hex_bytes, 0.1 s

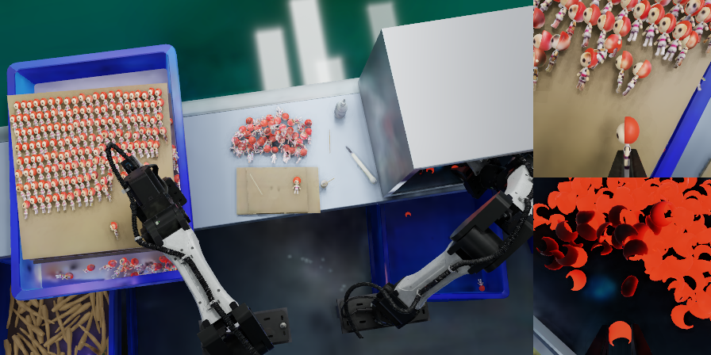R 473 1388 353, -46 79 40, 70 5 71, 17. L -246 1254 260, -27 86 42, 81 -3 59, 5. Camera 1413, 0 97 23, 100 0 0

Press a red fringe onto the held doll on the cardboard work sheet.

8048087F97F78087F7D52800800800800800800FFF
